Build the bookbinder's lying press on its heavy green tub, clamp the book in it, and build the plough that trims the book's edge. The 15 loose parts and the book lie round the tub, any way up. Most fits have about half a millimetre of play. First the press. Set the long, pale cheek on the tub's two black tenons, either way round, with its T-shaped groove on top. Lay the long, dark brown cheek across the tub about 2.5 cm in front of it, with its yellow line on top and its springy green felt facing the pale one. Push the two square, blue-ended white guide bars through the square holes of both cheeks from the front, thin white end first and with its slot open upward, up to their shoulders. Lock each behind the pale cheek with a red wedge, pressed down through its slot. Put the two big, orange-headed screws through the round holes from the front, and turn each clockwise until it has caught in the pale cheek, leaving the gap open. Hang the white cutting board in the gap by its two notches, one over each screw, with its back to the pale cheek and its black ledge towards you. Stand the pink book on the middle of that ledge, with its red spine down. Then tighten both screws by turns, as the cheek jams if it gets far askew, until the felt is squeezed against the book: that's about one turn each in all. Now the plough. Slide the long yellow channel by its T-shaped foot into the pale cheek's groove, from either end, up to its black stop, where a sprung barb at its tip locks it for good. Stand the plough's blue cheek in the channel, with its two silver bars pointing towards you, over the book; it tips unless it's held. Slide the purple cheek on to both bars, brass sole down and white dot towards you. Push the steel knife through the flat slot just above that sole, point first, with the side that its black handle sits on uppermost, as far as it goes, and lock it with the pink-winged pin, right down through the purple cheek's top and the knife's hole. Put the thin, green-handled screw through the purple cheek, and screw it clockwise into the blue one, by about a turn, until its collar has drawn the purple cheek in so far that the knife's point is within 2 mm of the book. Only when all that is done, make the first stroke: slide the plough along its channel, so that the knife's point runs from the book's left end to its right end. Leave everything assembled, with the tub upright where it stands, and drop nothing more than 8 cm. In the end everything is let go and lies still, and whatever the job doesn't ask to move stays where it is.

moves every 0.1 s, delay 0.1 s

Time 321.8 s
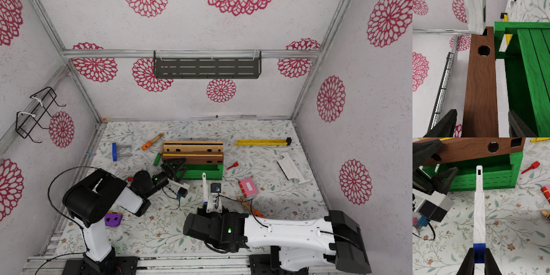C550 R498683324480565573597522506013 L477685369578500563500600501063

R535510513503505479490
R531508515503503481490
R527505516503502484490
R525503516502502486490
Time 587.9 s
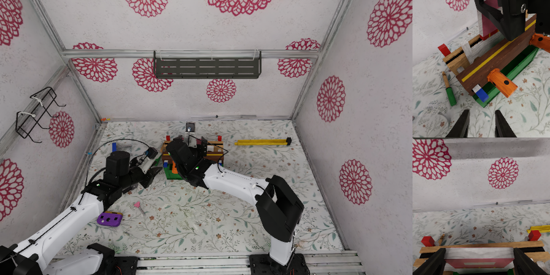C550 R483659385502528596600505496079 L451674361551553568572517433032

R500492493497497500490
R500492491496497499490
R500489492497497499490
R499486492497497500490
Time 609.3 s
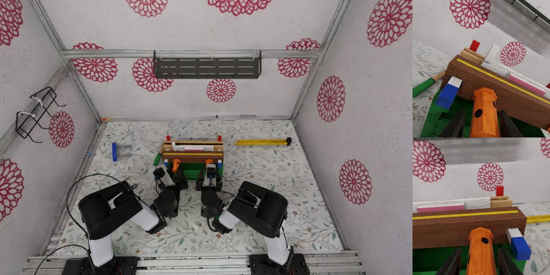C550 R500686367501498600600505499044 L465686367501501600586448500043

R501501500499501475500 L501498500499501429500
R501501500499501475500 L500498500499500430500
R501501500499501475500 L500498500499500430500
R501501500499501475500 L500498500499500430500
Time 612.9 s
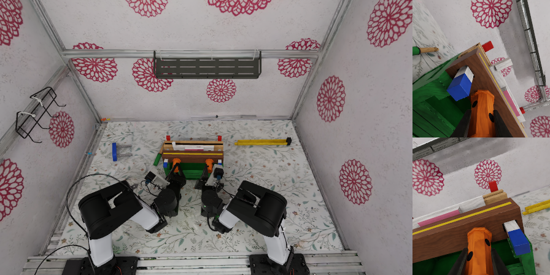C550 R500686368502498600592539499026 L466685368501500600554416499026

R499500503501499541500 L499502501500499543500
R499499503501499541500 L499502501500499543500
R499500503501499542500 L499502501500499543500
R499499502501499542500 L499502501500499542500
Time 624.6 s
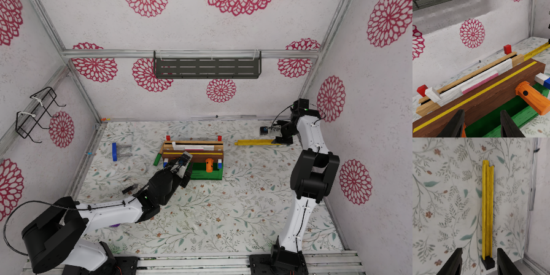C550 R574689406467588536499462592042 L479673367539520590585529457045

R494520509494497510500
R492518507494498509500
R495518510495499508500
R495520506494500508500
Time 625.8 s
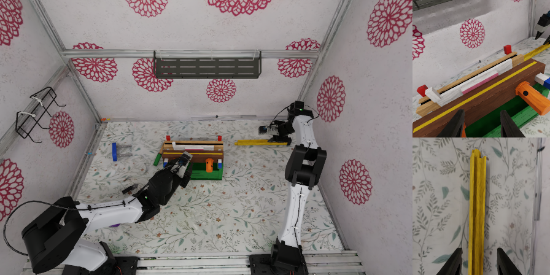C550 R575702419460585533497463593042 L479673367539520590585529457045

R490507497494502505500
R490505495494502505500
R490504493494501505500
R489504491494501505500
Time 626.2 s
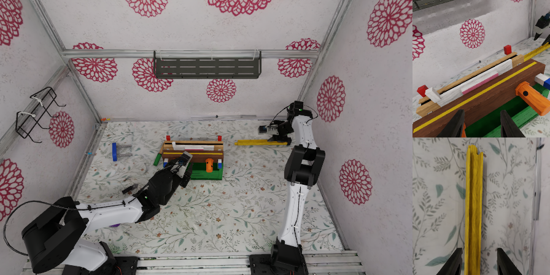C550 R575703420460585534497462592042 L479672367539519590585529457045

R489504491494501505500
R489504491493502505500
R490504492494501505500
R493504493495501504500
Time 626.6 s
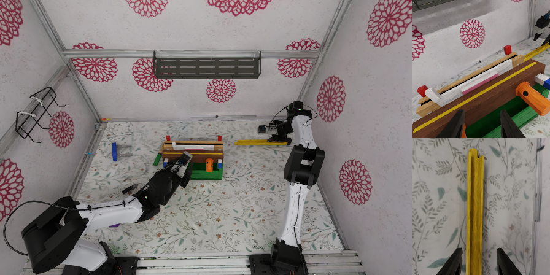C550 R574703420458585532498464593042 L479672367539519590585529457045

R497502496497501502500
hold
hold
hold
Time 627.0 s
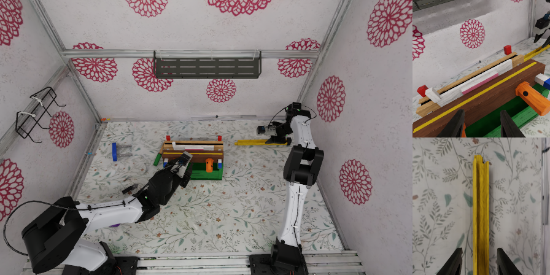C550 R572704418456585529500468595042 L479672367539519590585529457045

R501499502
R501499502
hold
hold
hold
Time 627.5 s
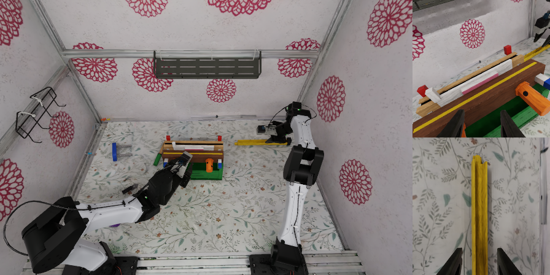C550 R572704418456585529500467595042 L479672367539519590585529457045

hold
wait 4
R499505504502500500500
R498510507
R493519509502499500500
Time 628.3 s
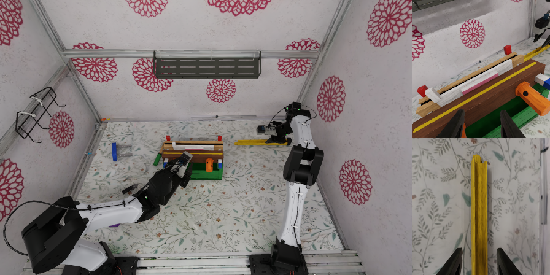C550 R573704419457585530500467594042 L479672367539519590585529457045

R487525509
R484530508
R486529507500500499500
R492521506
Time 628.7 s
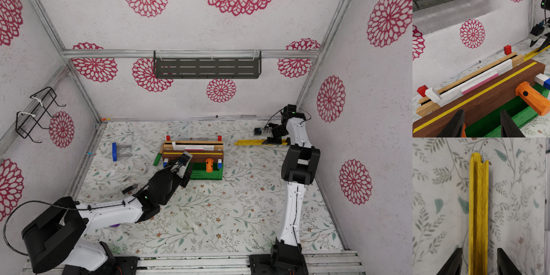C550 R569711421456585530498466594042 L479672367539519590585529457045

R497517506
R499515505500502498500
R500515503
R498517501498501498500
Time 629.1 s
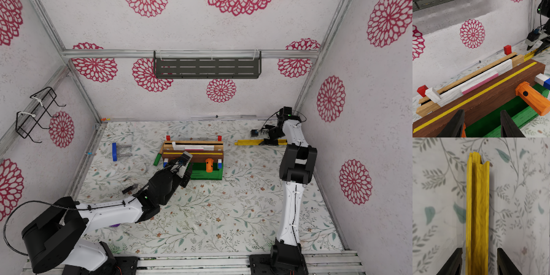C550 R567714423456584531498465594042 L479672367539519590585529457045

R498516500498501498500
R499513500498501498500
R498507500498501499500
R496502500499500501500
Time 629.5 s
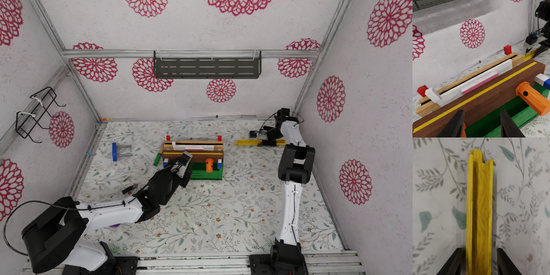C550 R565717423456585530498466594042 L479672367539519590585529457045

R497500500
R498498500
R498498500
R498498500
R498498500
R498498500
R498498500
R498498500
R499498500
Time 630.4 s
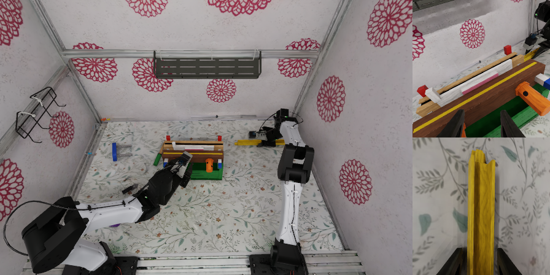C550 R565718423456585529498466594042 L479672367539519590585529457045

R500498500
hold
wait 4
R500499500500501500460
R500499500500501500460
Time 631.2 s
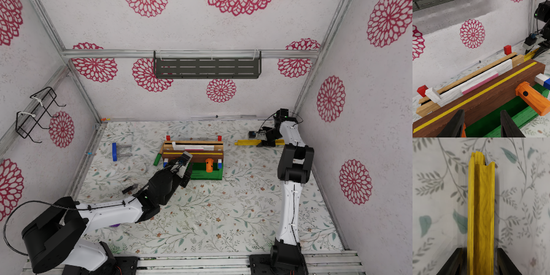C550 R564718423455585529498466594035 L479672367539519590585529457045

R500499500500500499473
R500499500500500500473
R500499500500500500473
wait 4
R500488499
R500476498
R501470492499500499490
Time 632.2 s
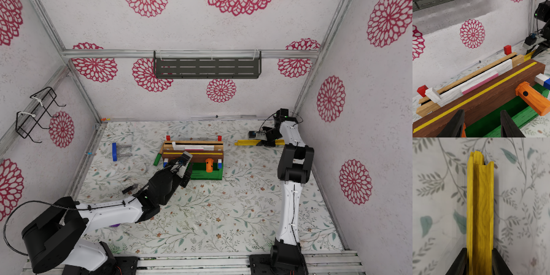C550 R564717423455585528498467595029 L479672367539519590585529457045

R502469487
R500463478499501499490
R498454473
R496444469502502498490
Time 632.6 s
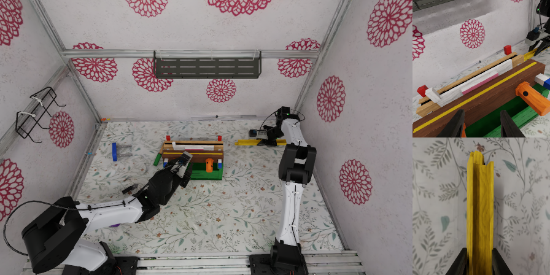C550 R564711418455585525499471596029 L479672367539519590585529457045

R494440465503502497490
R491443461502502497490
R488447459502501497490
R484455458501501497490
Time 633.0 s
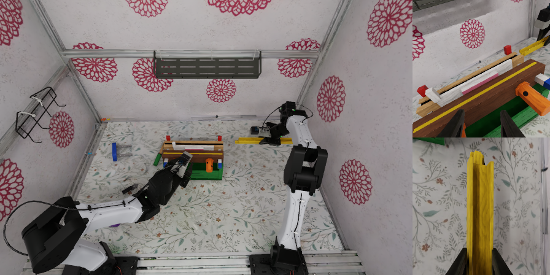C550 R561693406455585527500469595029 L479672367539519590585529457045

R483461457501502498490
R481469466502502498490
R481474475504502497490
R486485487504501497490
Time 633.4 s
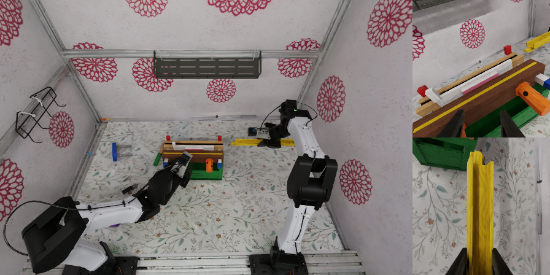C550 R554680393456585528500469595029 L479672367539519590585529457045

R491494495503501498490
R496499501
R497501502502501498490
R495500501
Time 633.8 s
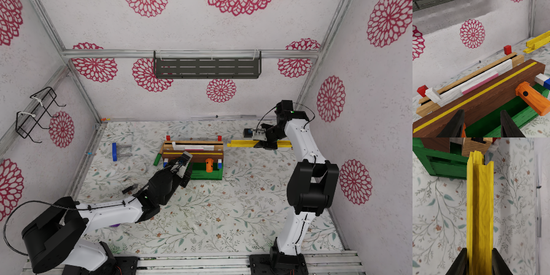C550 R549678390455585528500469595029 L479672367539519590585529457045

R496498501502500498490
R500498502503500498490
R503497502503500498490
R503497502503500498490
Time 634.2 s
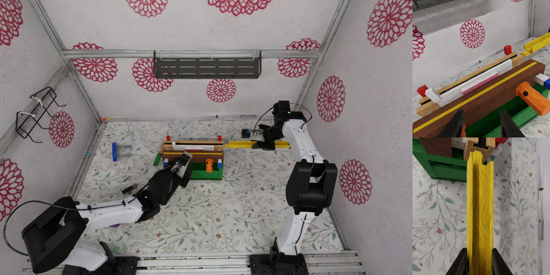C550 R547679390455585527500469595029 L479672367539519590585529457045

R503497502503500498490
R503497502503500498490
R503497502503500498490
R503497502
R502497501
R501498501
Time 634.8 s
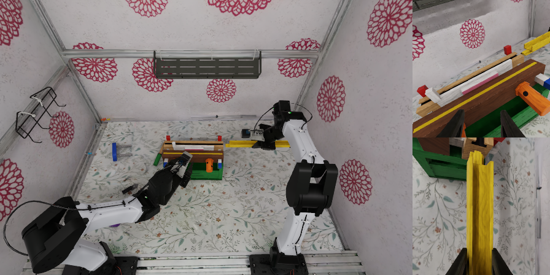C550 R548679390456585529500468595029 L479672367539519590585529457045

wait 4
R499500500
R498500501
R497501501
R496501501
R495501501500501501490
R495501500
R495501500
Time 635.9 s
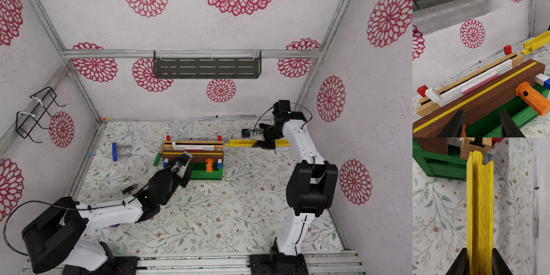C550 R548678391457585530499466594029 L479672367539519590585529457045

R495499500
R494498500
R495499500
R496499499
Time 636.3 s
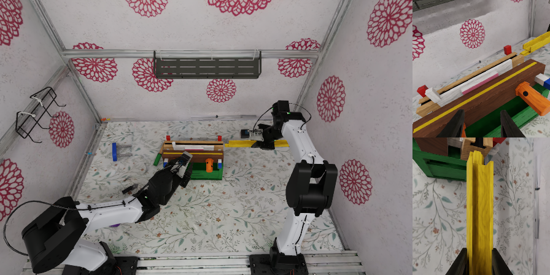C550 R547679391457585530499466594029 L479672367539519590585529457045

R497499499
R497499499
R497499500
R498499500
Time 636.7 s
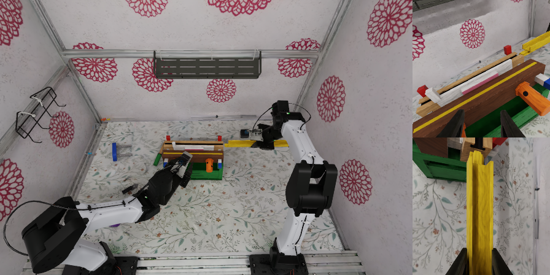C550 R547679391457585530500466594029 L479672367539519590585529457045

hold
hold
hold
hold
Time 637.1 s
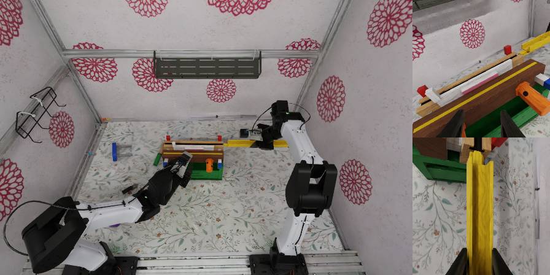C550 R546679390456585530501467594029 L479672367539519590585529457045

R500500500
hold
R499500500
hold
hold
R499500500
hold
R499500500
R499500500
R499500500
R499500500
R499500500
hold
R499500500
R498500499
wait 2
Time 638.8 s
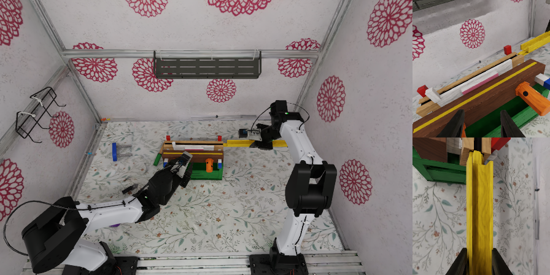C550 R545678390456585530501467594029 L479672367539519590585529457045

R499500500
hold
R498500500
R498500500
R498501500
R499502499
